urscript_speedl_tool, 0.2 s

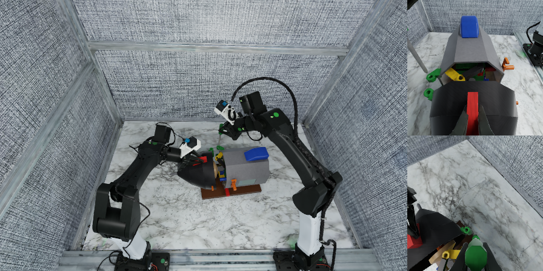R 93 607 526, -58 70 40, 57 0 82, 18. L 6 685 428, 93 37 6, 7 -2 -100, 11. Camera 900, 2 78 63, 100 -3 0

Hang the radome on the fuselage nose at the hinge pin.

speedl(in_tool([0.000, 0.000, 0.000, 0.00, 0.00, 0.00]), a=5) # right
rq_move(242) # right
speedl(in_tool([0.011, -0.001, 0.024, 0.02, 0.00, 0.02]), a=5) # left
rq_move(255) # left
